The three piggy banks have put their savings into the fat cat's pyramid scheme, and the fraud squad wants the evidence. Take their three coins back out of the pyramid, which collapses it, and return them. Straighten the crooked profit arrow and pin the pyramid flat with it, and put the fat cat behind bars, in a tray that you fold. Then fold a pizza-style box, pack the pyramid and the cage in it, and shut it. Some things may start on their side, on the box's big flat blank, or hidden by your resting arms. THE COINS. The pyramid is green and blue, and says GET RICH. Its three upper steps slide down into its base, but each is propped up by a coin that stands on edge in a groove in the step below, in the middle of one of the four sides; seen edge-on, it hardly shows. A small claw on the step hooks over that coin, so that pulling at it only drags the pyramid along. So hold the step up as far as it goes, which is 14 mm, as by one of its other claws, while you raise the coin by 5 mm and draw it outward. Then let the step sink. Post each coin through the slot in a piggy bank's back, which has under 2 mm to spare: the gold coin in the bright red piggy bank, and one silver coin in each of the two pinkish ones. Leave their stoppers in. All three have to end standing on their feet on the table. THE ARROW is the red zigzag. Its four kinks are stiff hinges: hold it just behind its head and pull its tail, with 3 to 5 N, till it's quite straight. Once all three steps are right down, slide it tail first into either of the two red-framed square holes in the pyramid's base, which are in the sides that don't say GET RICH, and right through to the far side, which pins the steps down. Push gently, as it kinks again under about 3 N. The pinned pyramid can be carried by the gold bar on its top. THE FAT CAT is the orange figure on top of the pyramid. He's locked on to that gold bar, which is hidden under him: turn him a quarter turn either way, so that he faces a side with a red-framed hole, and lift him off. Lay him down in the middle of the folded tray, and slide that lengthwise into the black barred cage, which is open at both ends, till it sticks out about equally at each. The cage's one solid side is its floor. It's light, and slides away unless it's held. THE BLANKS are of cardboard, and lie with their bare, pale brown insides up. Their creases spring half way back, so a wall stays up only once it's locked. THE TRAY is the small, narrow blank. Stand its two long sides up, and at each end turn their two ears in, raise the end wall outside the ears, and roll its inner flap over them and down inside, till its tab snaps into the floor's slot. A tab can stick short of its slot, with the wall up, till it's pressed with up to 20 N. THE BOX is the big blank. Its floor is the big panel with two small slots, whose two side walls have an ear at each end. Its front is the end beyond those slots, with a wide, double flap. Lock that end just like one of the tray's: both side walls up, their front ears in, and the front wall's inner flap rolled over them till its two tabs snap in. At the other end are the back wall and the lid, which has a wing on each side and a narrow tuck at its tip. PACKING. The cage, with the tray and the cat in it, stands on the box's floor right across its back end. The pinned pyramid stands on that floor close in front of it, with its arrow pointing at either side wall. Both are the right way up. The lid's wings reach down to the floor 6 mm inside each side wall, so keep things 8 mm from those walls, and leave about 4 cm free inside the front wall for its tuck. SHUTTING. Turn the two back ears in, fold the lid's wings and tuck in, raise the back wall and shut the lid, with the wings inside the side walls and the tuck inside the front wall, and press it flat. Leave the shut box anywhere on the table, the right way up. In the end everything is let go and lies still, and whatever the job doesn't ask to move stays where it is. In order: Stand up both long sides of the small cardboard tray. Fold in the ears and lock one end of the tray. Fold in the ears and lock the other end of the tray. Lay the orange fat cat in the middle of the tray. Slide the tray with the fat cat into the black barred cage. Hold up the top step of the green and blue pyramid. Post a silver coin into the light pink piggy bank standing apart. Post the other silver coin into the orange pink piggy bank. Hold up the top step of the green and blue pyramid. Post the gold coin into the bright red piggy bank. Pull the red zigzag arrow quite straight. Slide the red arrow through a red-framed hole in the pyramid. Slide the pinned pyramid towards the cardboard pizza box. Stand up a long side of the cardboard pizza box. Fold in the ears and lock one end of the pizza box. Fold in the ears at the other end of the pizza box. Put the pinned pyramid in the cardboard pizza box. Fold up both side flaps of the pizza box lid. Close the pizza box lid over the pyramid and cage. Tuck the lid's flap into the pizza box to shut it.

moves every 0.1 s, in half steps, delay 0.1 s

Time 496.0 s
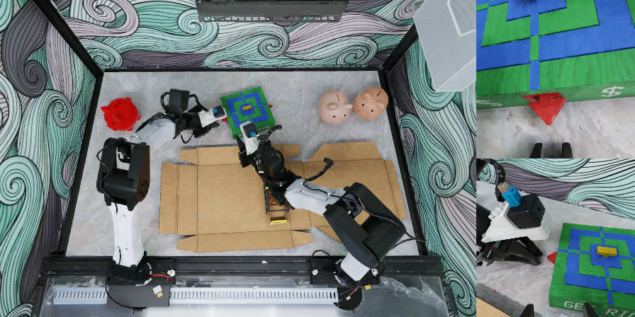C569 R501694347456531584589500546033 L479720372564568535528522407012

L498498507
L498500507
L498498507
L498498507
L498500507
L498500507
L498500507
L498498507
L498498507
L498498507
L498500507
L498498507
L498500507
L498500507
L498498507
L498498507
L498498507
L498498507
L498498507
L498500507
L498498507
